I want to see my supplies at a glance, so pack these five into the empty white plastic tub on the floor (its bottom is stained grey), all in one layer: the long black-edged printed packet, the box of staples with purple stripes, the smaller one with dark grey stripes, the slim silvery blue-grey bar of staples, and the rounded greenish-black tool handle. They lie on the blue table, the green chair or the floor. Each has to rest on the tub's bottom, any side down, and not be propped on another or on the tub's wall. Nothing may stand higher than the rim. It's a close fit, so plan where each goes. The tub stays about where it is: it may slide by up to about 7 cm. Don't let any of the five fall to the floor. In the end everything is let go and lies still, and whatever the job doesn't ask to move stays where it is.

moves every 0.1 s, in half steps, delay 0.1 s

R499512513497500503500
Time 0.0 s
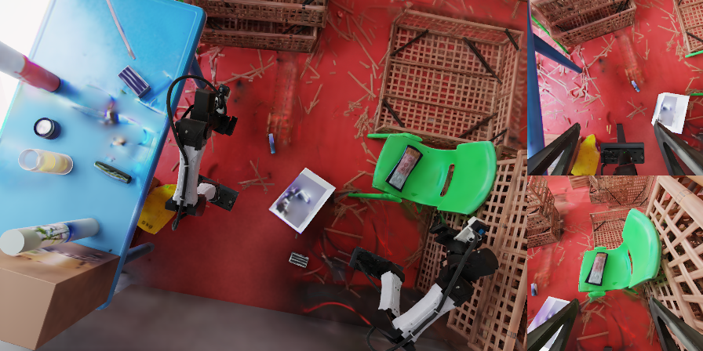C586 R662750227532558575591503459092 L463749320521588542590499457092

R498524525497498508500
R495540545492498512500
R496554558487500516500
R498556562486502517500
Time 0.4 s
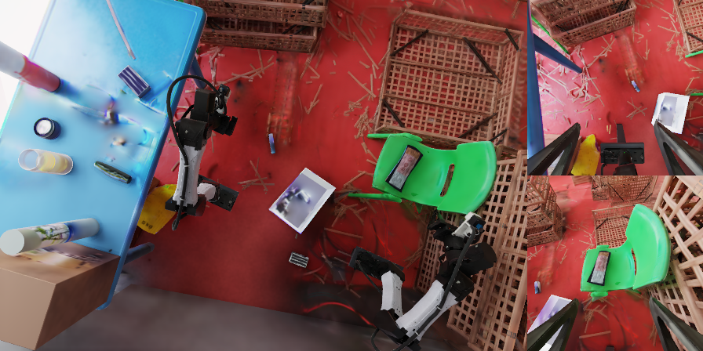C586 R661754231527561574592505462092 L463749320521588542590499457092

R500558561483504516500
R500556561482506514500
R500546561484506513500
R501538565485508511500
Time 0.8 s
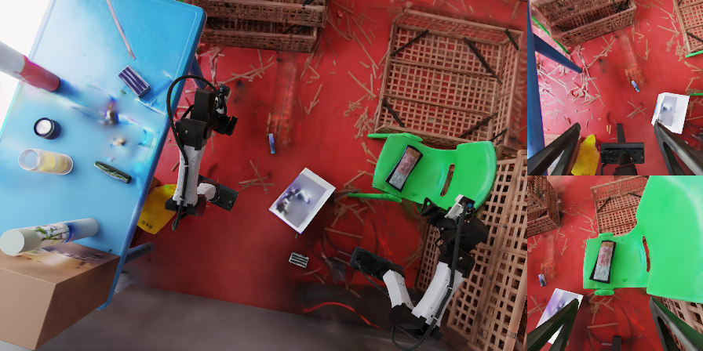C586 R660768241519574565592511461092 L463749320521588542590499457092

R504528570486508508500
R505522572487508505500
R505524574484508504500
R505526574482510503500
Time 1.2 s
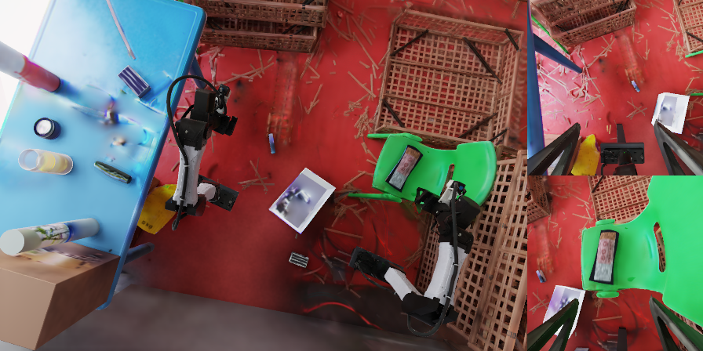C586 R660778251514583554590512458092 L463749320521588542590499457092

R502528571482510503500
R504532570482510503500
R503534573483510501500
R503534573483510501500
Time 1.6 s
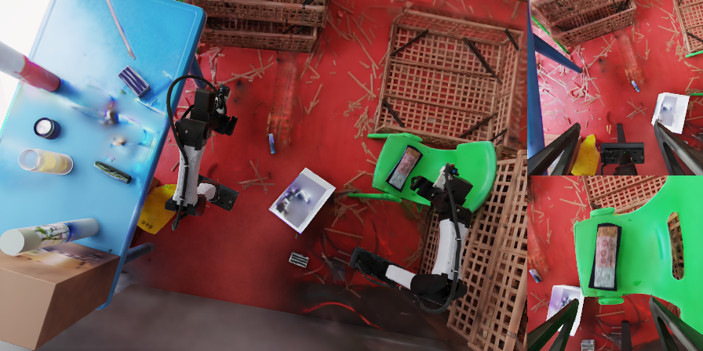C586 R659787261512591540588509453092 L463749320521588542590499457092

R502538571483508501500
R504538570485508500500
R501534565488508498500
R500522552492506497500
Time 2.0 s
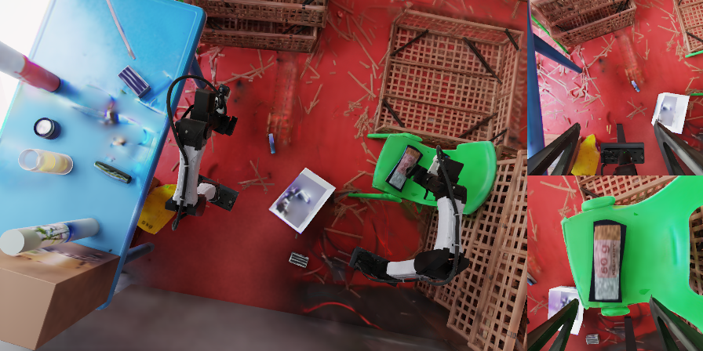C586 R659797270510596527586505450092 L463749320521588542590499457092

R501518543496506495500
R503514538498504496500
R501516532498504496500
R499514529
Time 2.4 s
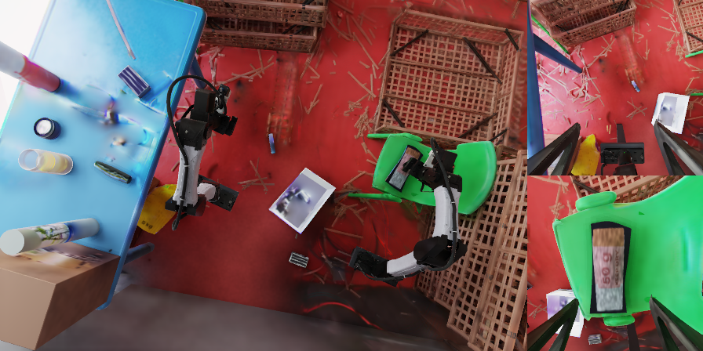C586 R659802275511597522585503447092 L463749320521588542590499457092

R498510527498502496500
R501506528
R501506528500500496500
R499506524498500496500
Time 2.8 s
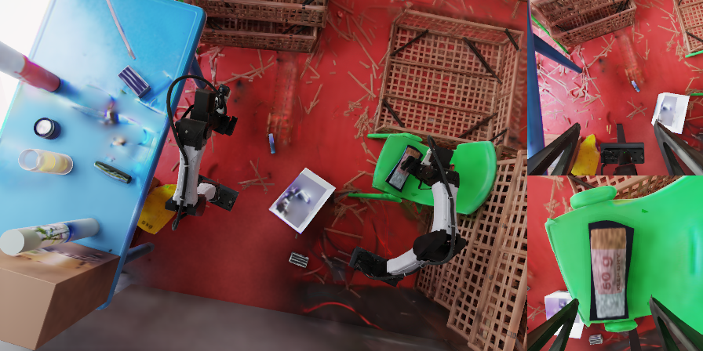C586 R659806276511597520584501446092 L463749320521588542590499457092

R498506527
R498502525
R498498520
R500494520
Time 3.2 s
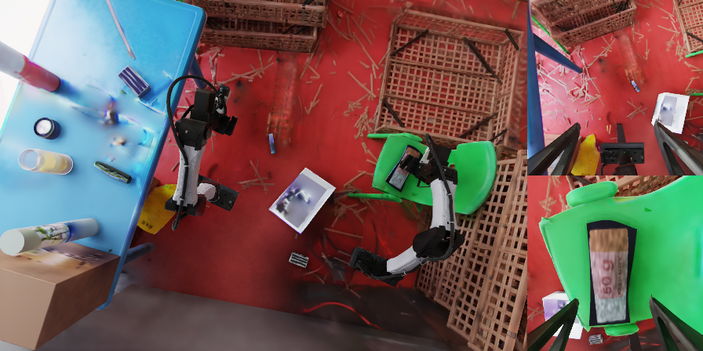C586 R659808277511598518584500446092 L463749320521588542590499457092

R500492520
R500492520
R500492520
R499494513
R499498507
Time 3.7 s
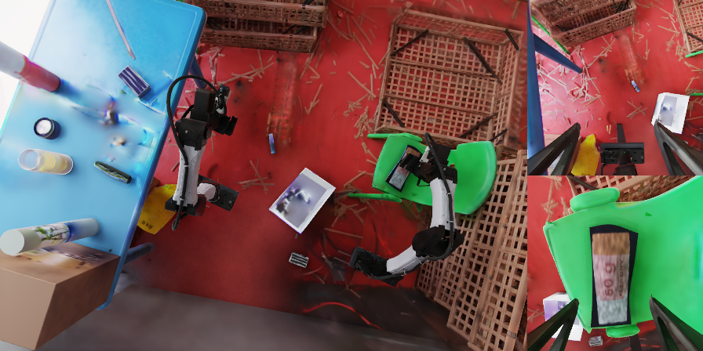C586 R659807279512598519584500446092 L463749320521588542590499457092

hold
hold
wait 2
R502516506504502505500
R507534510508504509500
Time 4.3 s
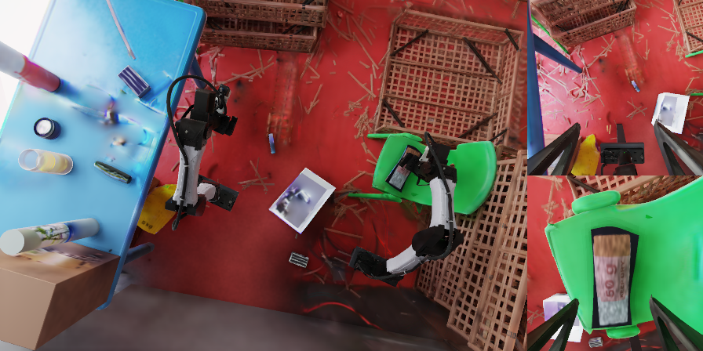C586 R659807280513597519584500446092 L463749320521588542590499457092

R505550507510504513500
R500564489504504516500
R497556477498504516500
R497548477495502513500
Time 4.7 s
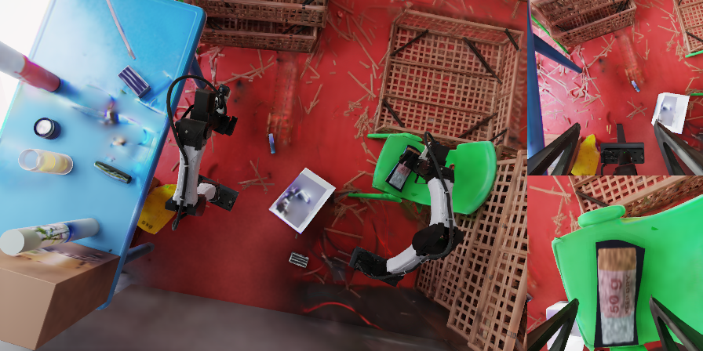C586 R660811284512596527584505446092 L463749320521588542590499457092

R497542482496502510500
R497544484497500508500
R498544479495502509500
R498542479494502507500
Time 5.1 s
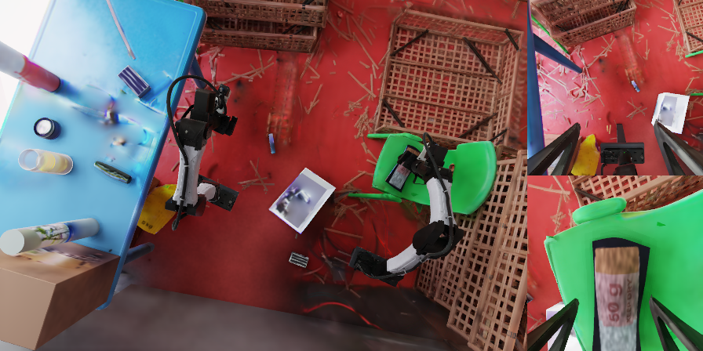C586 R660815284510596528583507445092 L463749320521588542590499457092

R498538479494502507500
R498536481494500507500
R500534478494500507500
R500532480494500507500
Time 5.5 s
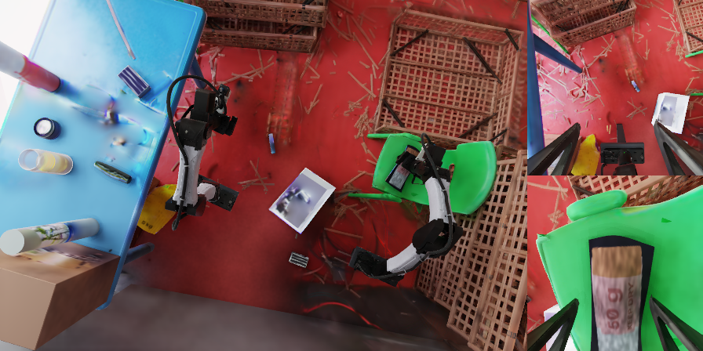C586 R660818284510596527583507445092 L463749320521588542590499457092

R498528479494500507500
R500526480496500506500
R500522480496502506500
R500522478494500507500
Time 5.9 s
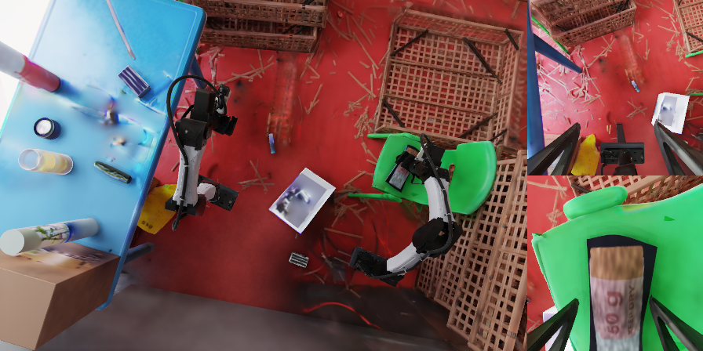C586 R660819284510596527583507445092 L463749320521588542590499457092

R500520478494500507500
R500520478496500506500
R498518481496500506500
R497508493
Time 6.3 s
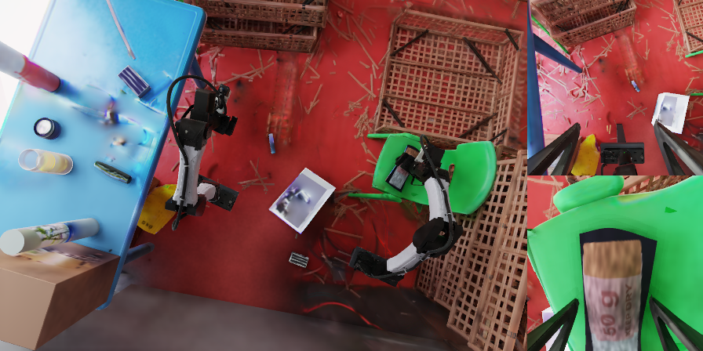C586 R660821282509596525583507444092 L463749320521588542590499457092

hold
hold
hold
hold
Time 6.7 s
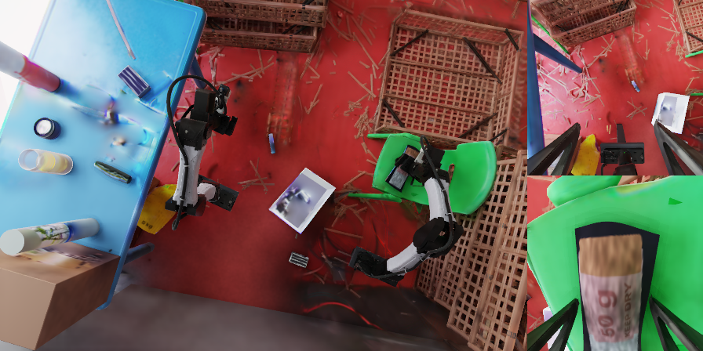C586 R660822282507597525583508444092 L463749320521588542590499457092

hold
R502498499500500500460 L483500496500496500472
R502500499500500500460 L466500493501492502472
R502496499500500500460 L441500484501484502487
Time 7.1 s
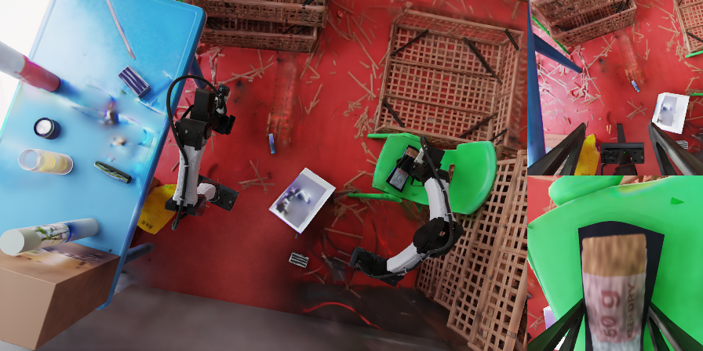C586 R660822282506597525583509445074 L463749320520588542591499458071

R502492499499500498460 L422498475502478504500
R502490499499500498460 L418492470504478505500
R502464499 L418492470504476505500
R502440499 L418494472504474505500
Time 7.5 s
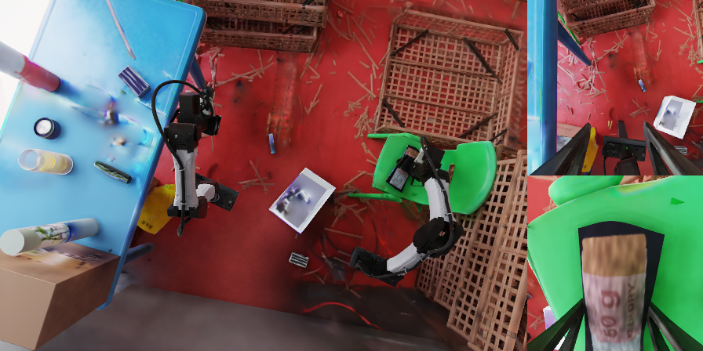C586 R660822282506597525583509445074 L450749318513589544596501471065

R505418507 L419498474504474505500
R495398513509502496490 L420498471504474505500
R484382518513502495490 L422496470502472506500
R463386509513502495490 L422496470502472504500
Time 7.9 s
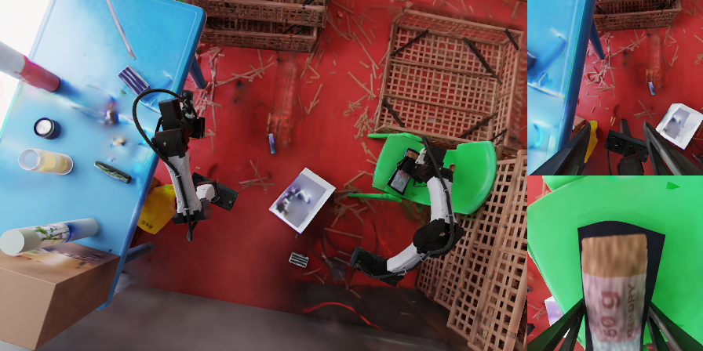C586 R658818278504598517583506444074 L436749315502589546599503489065

R441392510517502495490 L421496468502470504500
R424410504516504496490 L422496466502468504500
R417432490509506496490 L426496464501468502500
R417458474503508497490 L428496459501468502500
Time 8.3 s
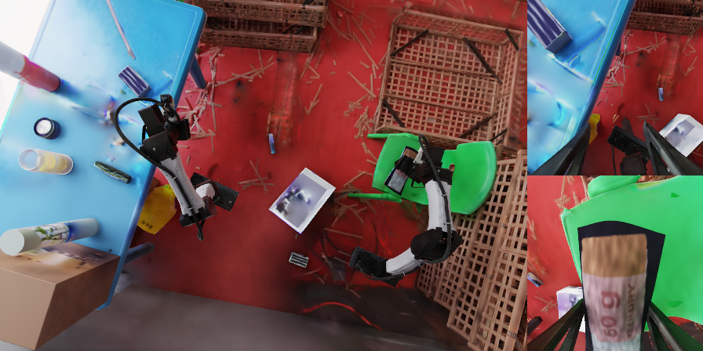C586 R649807278504598521584509446074 L421749311492589545599505509065

R419470469501508497490 L431496455501466502500
R422470470501510497490 L432496453501466502500
R421464473503510497490 L434496452501466502500
R421464473503510497490 L433496450501466502500
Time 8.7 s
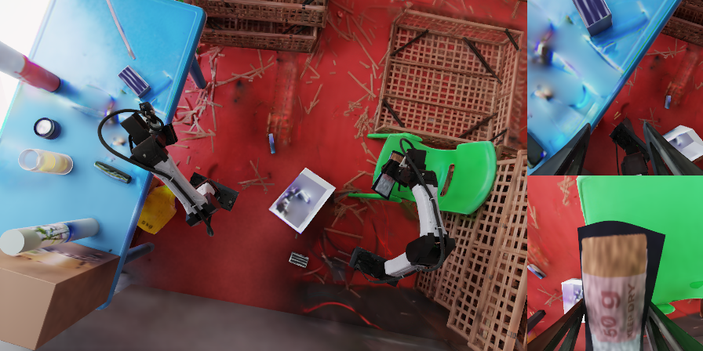C586 R635807273503598517584507446074 L408749304481589542595505531065

R421466473503510497490 L434496452500466500500
R423472472503510497490 L432496453500466500500
R425476471505512496490 L429494456500466500500
R424480469505512496490 L430490458500468500500
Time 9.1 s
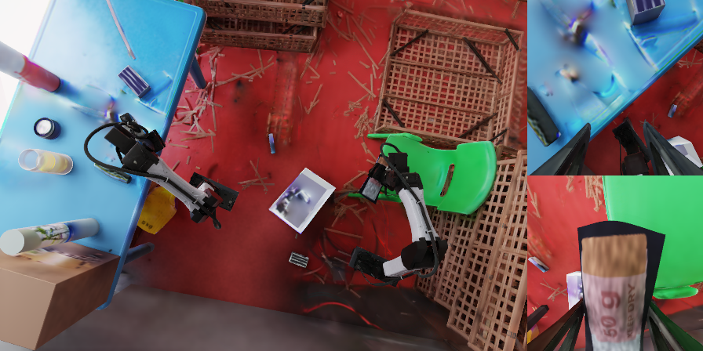C586 R620807269503599515584506445074 L396750296474590536586505551065

R425482471505512496490 L428486459503468501500
R426484475505512496490 L427486457502468499500
R426488475507512495490 L427488455502466499500
R429492476507512495490 L429488456502468499500
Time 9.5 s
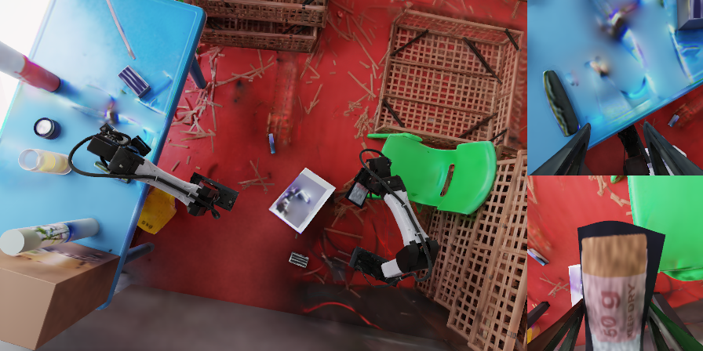C586 R607809264504599512583504444074 L383750289469591529574504567065

R429498476507512495490 L431490455502468499500
R429502480508512494490 L428490454503468501500
R430510480507512495490 L428492454503470501500
R432520479504512494490 L428500454501472497500
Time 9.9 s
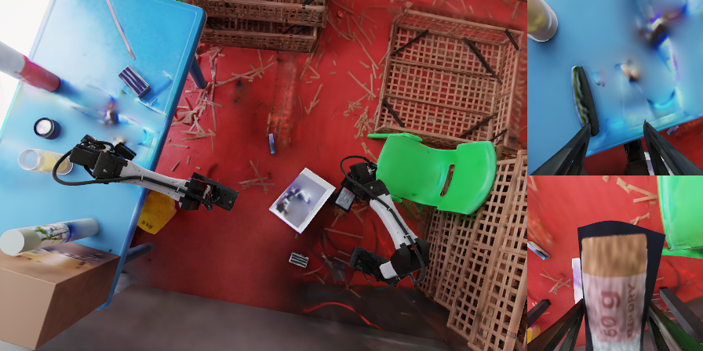C586 R594811259505599512582503444074 L372751281467592523562503578065

R435532480503512492490 L428506454500472496500
R436540477501512491490 L429510456500472496500
R438544476502512490490 L454510469500480496500
R439544478503512492490 L474506481502486499500
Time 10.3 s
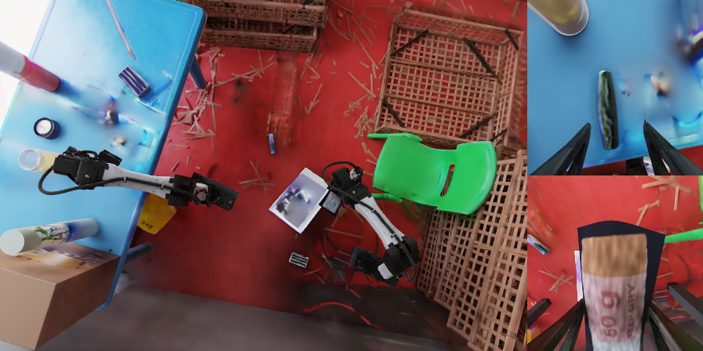C586 R581816255507599512582501442074 L360754275469593518551501586065

R440544482505510491490 L487502490503490501500
R442546481505510491490 L490498491502492504500
R439546485505510491490 L491498495501494502500
R436542488508510492490 L495498493
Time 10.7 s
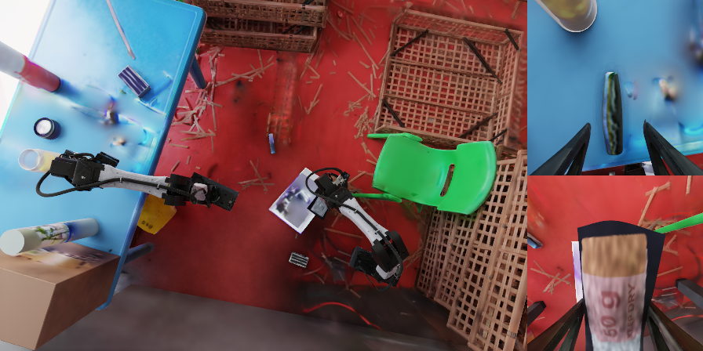C586 R571825250510599510581498441074 L359755274469594517548500588065

R432538494510510493490 L495498493
R426534499514510496490 L495498493
R426532501514510498490 L495498493
R428536500514508496490 L495498493
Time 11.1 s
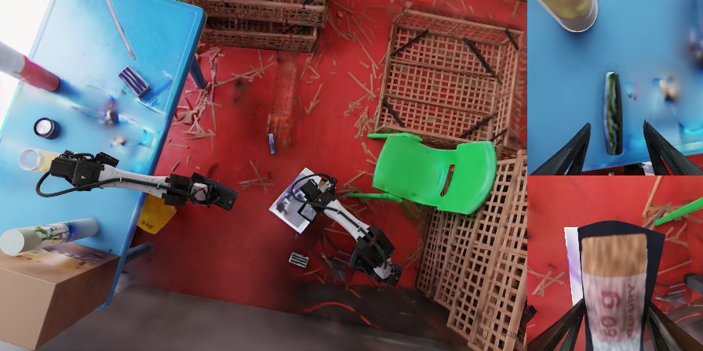C586 R561835246513599509580495440074 L359755274469594517547500588065

R430540499512508497490 L496498495
R431540501512508497490 L497498497
R450522506513508499490 L497498499
R461522510513508499490 L498496501
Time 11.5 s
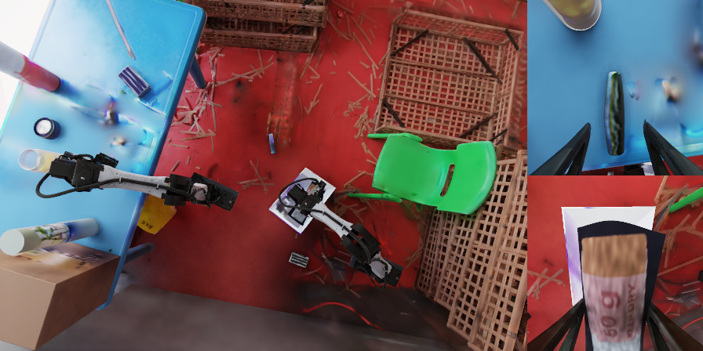C586 R552844242516598509579493440074 L358756273469594516546500589065

R467522514513506499490
R467526514513506499490 L498496501
R473524507512504497490 L498496501
R472516510513504499490
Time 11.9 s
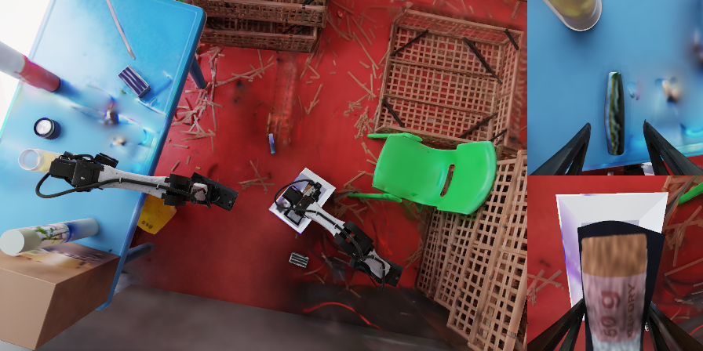C586 R549850242517598510578493438074 L358756273469594516546500589065

R473510514513502499490
R474506515511502500490
R478500514511502500490
R482500514511502500490
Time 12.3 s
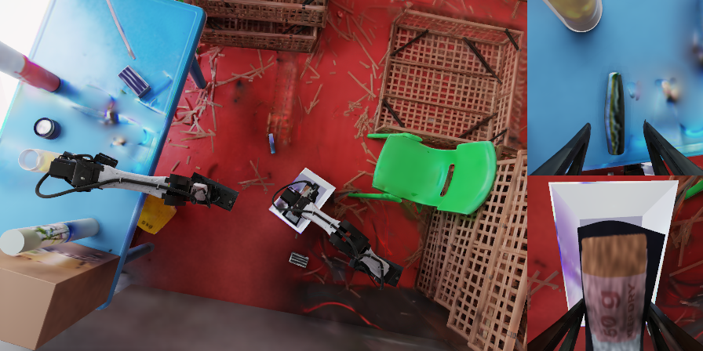C586 R547854241517598510578493438074 L358755273468593516546500589065

R482502514511502500490
R484506513511502500490
R484506513510502498490
R486498513510502498490
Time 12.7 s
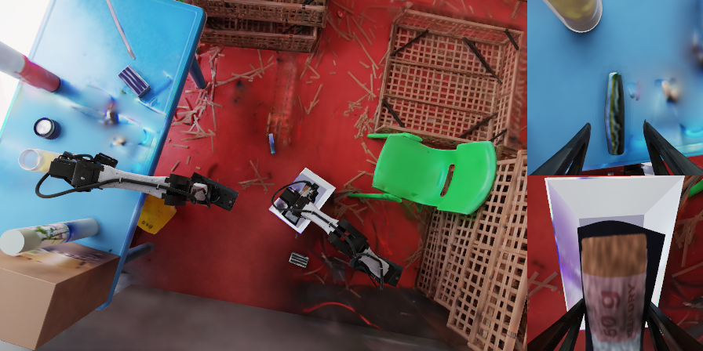C586 R547856241517598511578493437074 L358755273468593516546500589065

R484492513511502500490
R484490513511502500490
R484490513509500501490
R484490513509500501490
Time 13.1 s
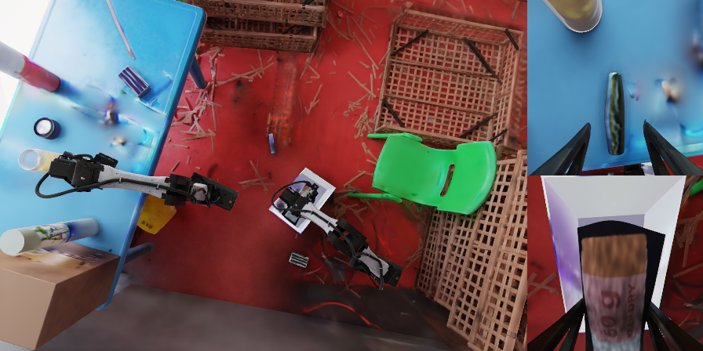C586 R547857242518598511577493437074 L358755273468593516546500589065

R487490510509500501490
R494494507
R498496505
R500498504
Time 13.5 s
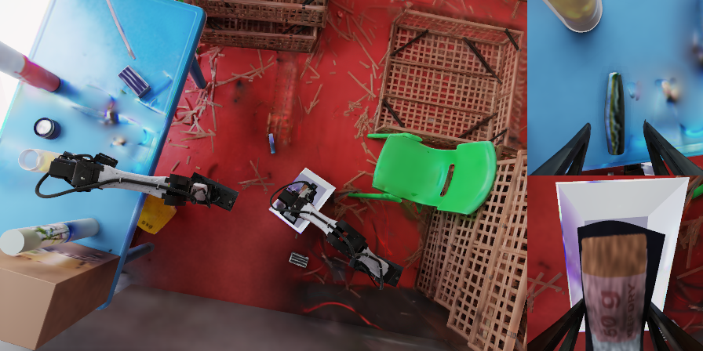C586 R545856243518597515577495437074 L358755273468593516546500589065

hold
hold
hold
R491526504 L489520505499502498500
R483556507502500504490 L480540509498502496500
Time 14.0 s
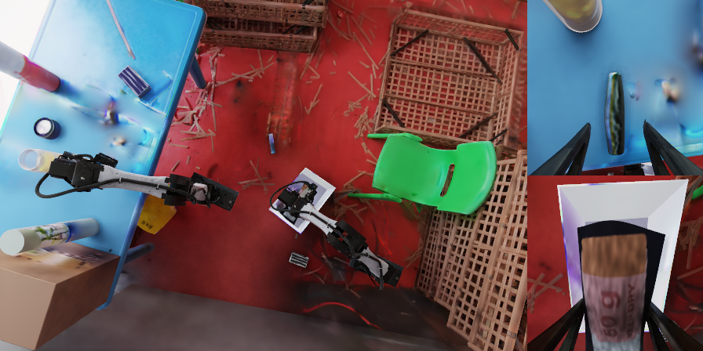C586 R545856243518597516577496437074 L358755273468593516546500589065

R486560504 L482546508497502493500
R501572493 L498556505495502489500
R499576494 L502554506496502491500
R496572495500500500490 L508550503497502493500
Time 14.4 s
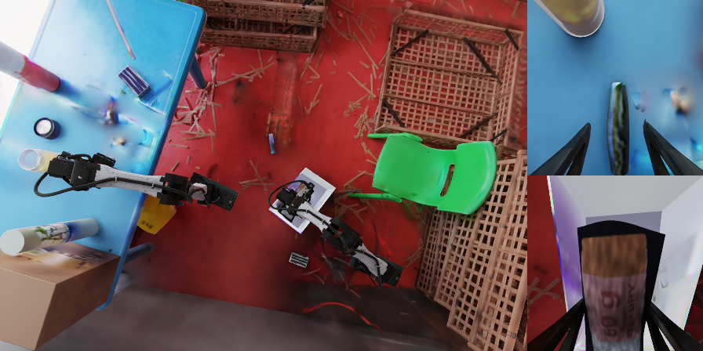C586 R542866245516597517577498436074 L353760273468593516546501589065

R502560490 L510540502498502494500
R503548492 L512530503
R498540496 L512518503
R499540498 L514510503
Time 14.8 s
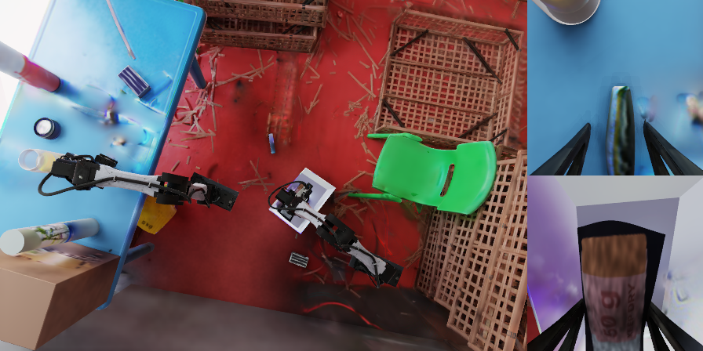C586 R542876245516597517577498436074 L353766273470594515546500589065

R504542494 L514504503
R506544493 L514504503
R505538491 L514502503
R504532494 L514502503
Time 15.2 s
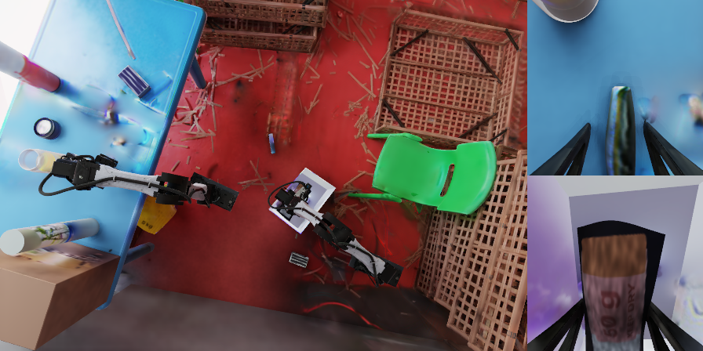C586 R542882245516597517577499436074 L353767273471594515546500589065

R502520495 L512498503
R500512496 L510496502
R500506496500500500518 L505496502
R502506495499500498518
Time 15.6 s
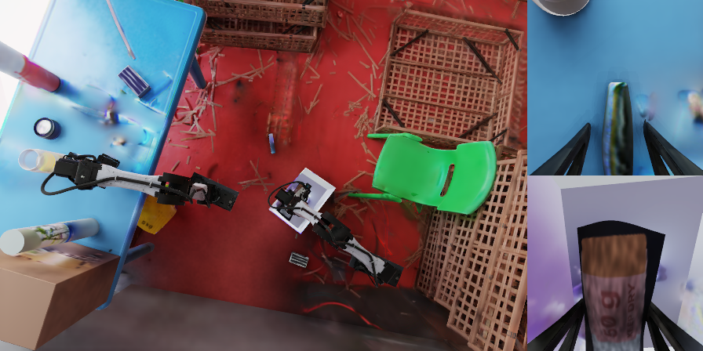C586 R542885245516597517577499436075 L354767274471595515546500589065

R504506494499500498515
R505506491
R507508491
R508508492
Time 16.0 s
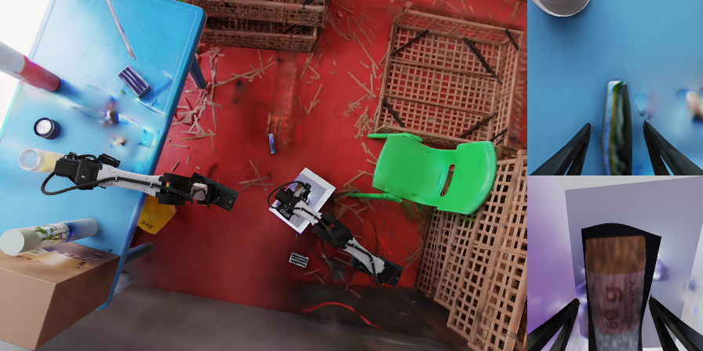C586 R542884245515597518577500436091 L354767274471595515546501589065

R508506492500500500500
R508504494501500502500
R505498496508500509500
R496488502514500518500
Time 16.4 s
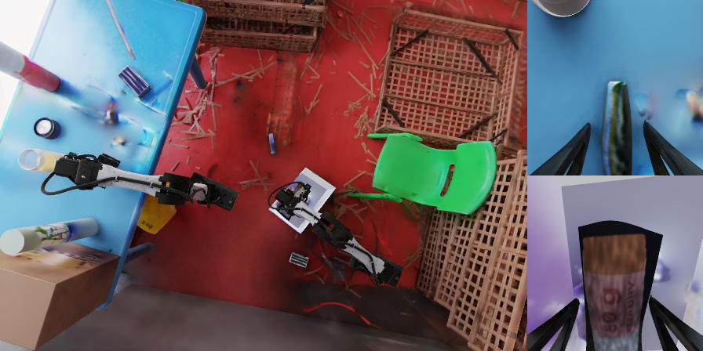C586 R542886245514597519577502436091 L354767274471594515546501589065

R489470509520500522500
R484462513522500526500
R482466514518500521500
R478466516518500523490
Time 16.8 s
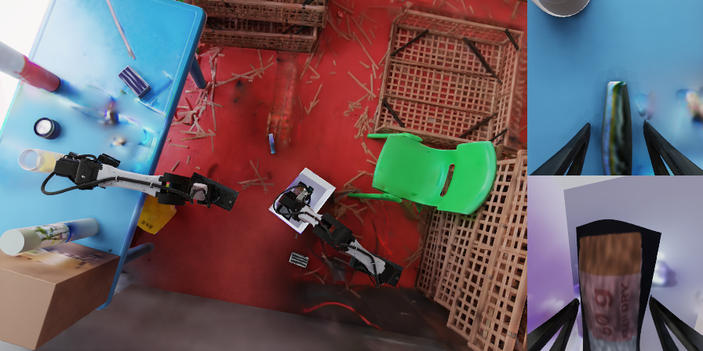C586 R542886244504596528577515437091 L354767274471594515546501589065

R474464520521500528490
R467464525520500526491
R462464529517500525500
R459466532514500522500
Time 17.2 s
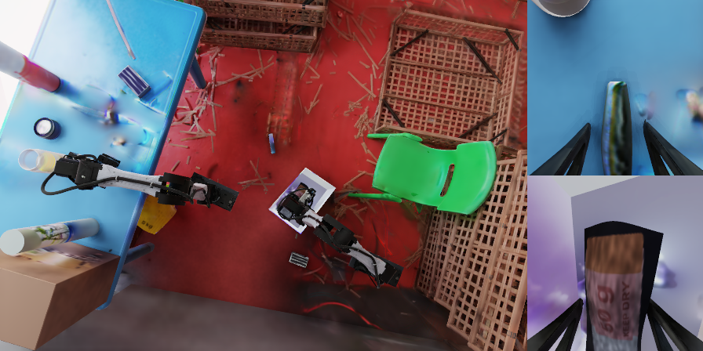C586 R541885245495593537575528440080 L354767274471594515546501589065

R482474514504500509500
R491478508
R491478508
R491478508
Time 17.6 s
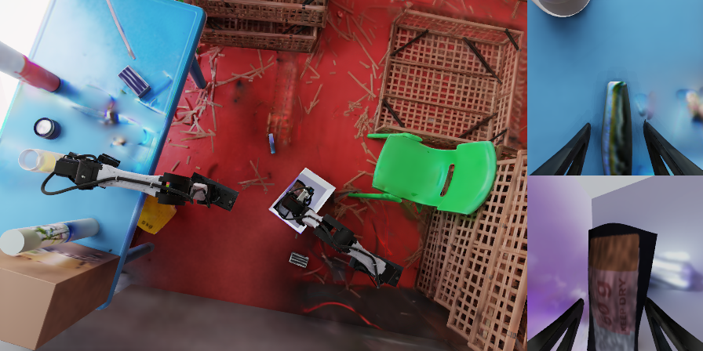C586 R539884247491591541573534441079 L354767274471594515546501589065

R491478508
R491478508
R491478508
R491480508
R491480508
R492484506
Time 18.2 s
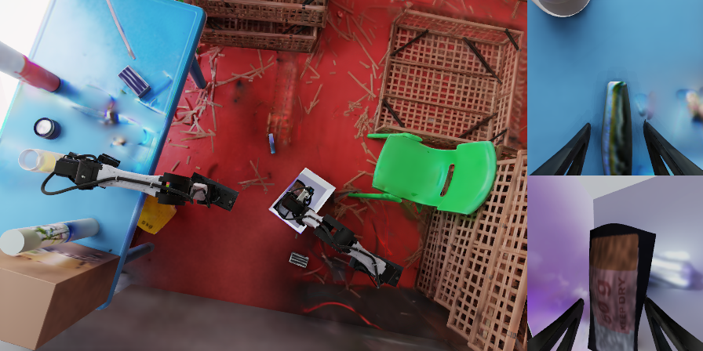C586 R538883247490591541573534441079 L354767274471594515546501589065

R493490503
R494494502
R496496502
R496498502
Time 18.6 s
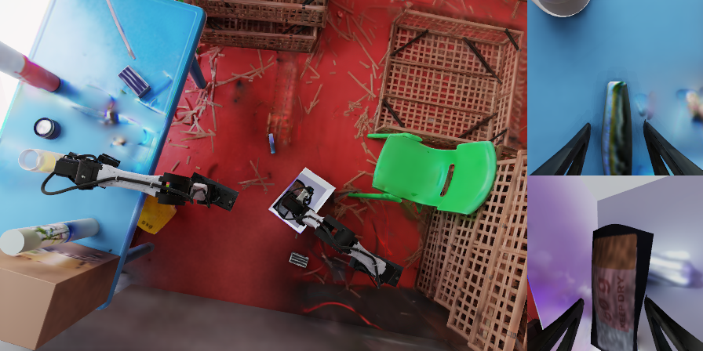C586 R538882247490591541573535441079 L354767274471594515546501589065

hold
hold
hold
R504490498 L500500500500500500460
R508482494 L500500500500500500460
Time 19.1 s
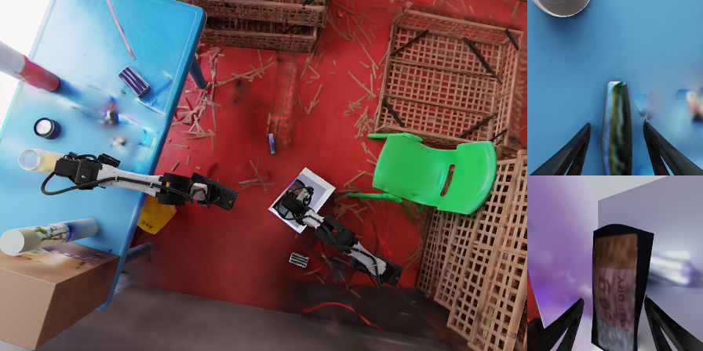C586 R538881247489591541573535441079 L354767274471594515546501589054

R513476490 L500500500500500500460
R517476488 L500500500502500499465
R518460486 L500496500502500499465
R520444485 L500492500500500500465
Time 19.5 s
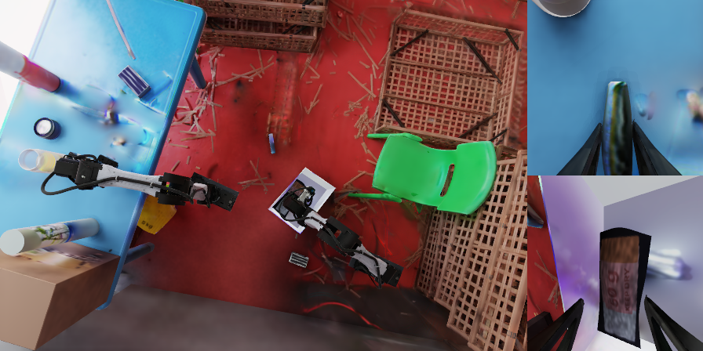C586 R538876246487590541572537441078 L354767274471594515546501589036

R517440488 L500490500
R514432466501486491500 L506456504502506504490
R520430439498472486500 L511422506501510506490
R520450415498460479500 L524412520501516513490
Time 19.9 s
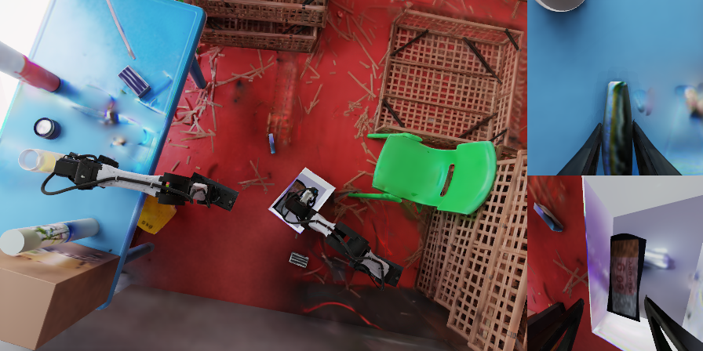C586 R540862244487590541573537442078 L356765273472595514547500588036

R512470410498454481500 L537424532503522516490
R516496404500450478500 L560450538503526512490
R523510401498448475500 L573450539503526512490
R520514404499446477500 L586462537504526509490
